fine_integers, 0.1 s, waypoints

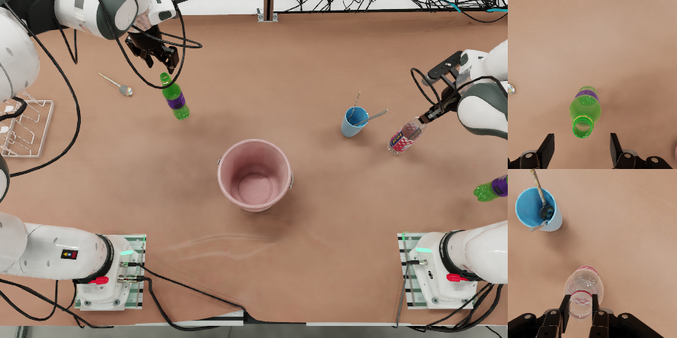R 378 -449 222, 10 8 -99, 57 -82 -1, 27. L 520 326 283, 0 1 -100, -35 -94 0, 64. Camera -47 49 1027, 32 1 -95, -1 -100 -2
37774,-44900,22160,-29466,-9175,-1831,2720,52011,32643,28330,-30863,5626,76,6394

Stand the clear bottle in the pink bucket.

38029,-44863,28051,-29555,-9079,-2018,0,51997,32645,28332,-30884,5626,121,6368
